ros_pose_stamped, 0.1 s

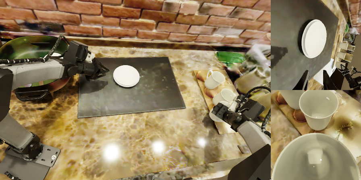R 413 -491 103, 63 -20 -75, -32 -95 -1, 83. L 416 154 123, 53 -60 -59, 35 -48 81, 27. Camera 2 -4 710, 53 -2 -85, 25 -95 18
right_pose: {position: {x: 0.4135, y: -0.4907, z: 0.1035}, orientation: {x: 0.923, y: -0.151, z: 0.349, w: 0.053}}
right_gripper: {position: 0.0829}
left_pose: {position: {x: 0.4160, y: 0.1542, z: 0.1234}, orientation: {x: 0.842, y: 0.294, z: 0.172, w: 0.418}}
left_gripper: {position: 0.0273}

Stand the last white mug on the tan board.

right_pose: {position: {x: 0.4249, y: -0.5313, z: 0.1218}, orientation: {x: 0.900, y: -0.189, z: 0.384, w: 0.079}}
right_gripper: {position: 0.0409}
left_pose: {position: {x: 0.4159, y: 0.1541, z: 0.1234}, orientation: {x: 0.842, y: 0.294, z: 0.171, w: 0.418}}
left_gripper: {position: 0.0271}
